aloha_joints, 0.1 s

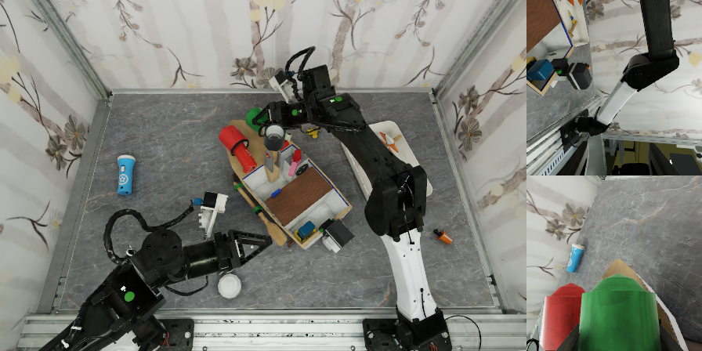R joints 22 141 135 -38 -45 18, 517 36 154, 17 84 -52, 46 -53 -71, 56. L joints -45 43 33 0 28 -78, 152 39 268, 28 -94 -18, -10 -21 97, 54. Camera 2 36 858, 45 0 -89, 0 -100 0
[-0.790, 0.745, 0.580, -0.001, 0.485, -1.359, 0.53, 0.389, 2.452, 2.353, -0.659, -0.782, 0.319, 0.55]

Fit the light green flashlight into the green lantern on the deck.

[-0.790, 0.745, 0.580, -0.001, 0.485, -1.359, 0.53, 0.389, 2.451, 2.302, -0.614, -0.780, 0.320, 0.16]
